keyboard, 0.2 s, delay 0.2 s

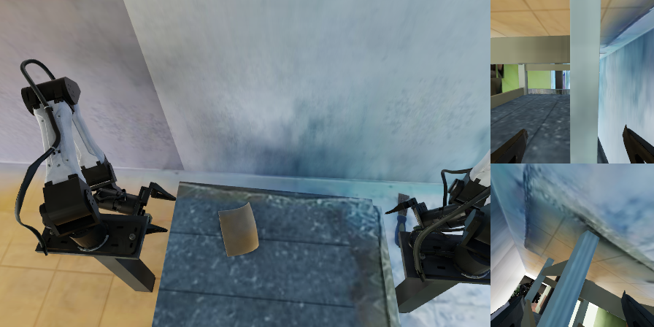R 380 950 397, -65 75 11, 32 39 -86, 92. L -263 890 431, 93 34 -12, 13 -1 99, 92. Camera 1119, -4 83 55, 100 5 0

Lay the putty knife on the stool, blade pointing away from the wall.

R> d10 f10 w7 i2 q5 l5 L> s1 x1
